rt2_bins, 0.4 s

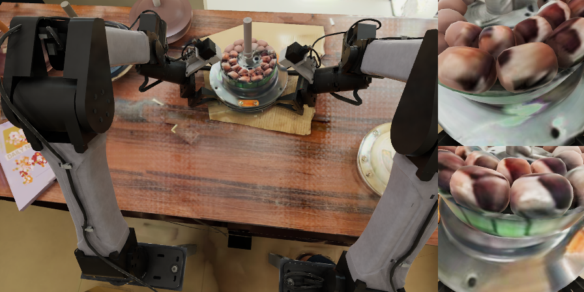R 441 -84 26, 16 83 -54, 98 -19 -1, 92. L 443 79 26, 16 -83 -54, -98 -19 1, 92. Camera 66 4 575, 34 8 -94, 10 -99 -5

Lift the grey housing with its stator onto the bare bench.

0 128 128 128 128 127 127 0 129 129 128 128 128 129 0
